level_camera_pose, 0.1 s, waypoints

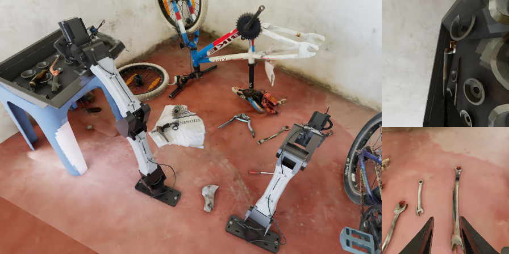R 579 903 795, 49 68 55, 72 5 -70, 44. L -464 466 842, -68 31 66, 44 90 3, 4. Camera 983, 0 72 69, 100 1 0
R645726449549568555572505430044 L384617460432531566544590503004

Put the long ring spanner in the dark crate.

R649734446550572548568500427045 L382624460433540562549587496000
